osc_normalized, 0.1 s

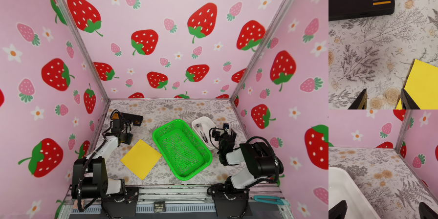R 354 -350 114, 92 -34 -20, -31 -93 18, 96. L 318 303 85, 47 -6 -88, -28 -96 -8, 44. Camera -119 63 898, 64 -1 -77, -2 -100 0

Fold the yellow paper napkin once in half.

[0.000, 0.000, 0.000, 0.000, 0.000, 0.000, -1.00, -0.045, -0.001, 0.012, 0.026, 0.086, -0.063, 0.09]
